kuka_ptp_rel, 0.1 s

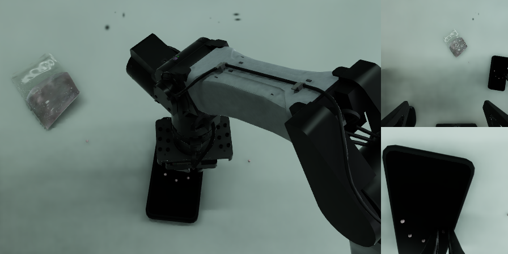R joints 39 112 76 -54 -1 38, 273 -8 28, -2 0 -100, 1 -100 0, 14. L joints 13 76 97 -85 5 12, 267 273 306, 45 1 -89, -1 -100 -2, 95. Camera -83 17 823, 47 -3 -88, -6 -100 0

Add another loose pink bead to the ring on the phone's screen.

R: PTP_REL {A1 0.04, A2 -0.29, A3 0.48, A4 -0.82, A5 0.00, A6 0.04}
R: GRIP(13.8)
